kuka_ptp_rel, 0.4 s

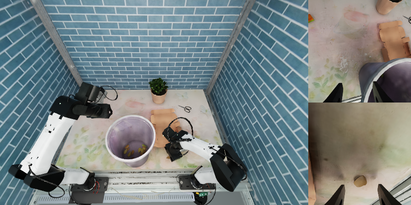R joints 37 77 39 -50 -8 104, 144 -166 25, -7 13 -99, -92 -40 1, 50. L joints -23 79 103 -82 -1 -19, 276 188 321, 49 -20 -85, -11 -98 17, 44. Camera -125 -45 883, 64 -2 -77, -1 -100 2

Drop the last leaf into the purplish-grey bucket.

R: PTP_REL {A1 0.37, A2 1.33, A3 -1.86, A4 2.43, A5 0.26, A6 0.00}
R: GRIP(50.5)
L: GRIP(45.2)
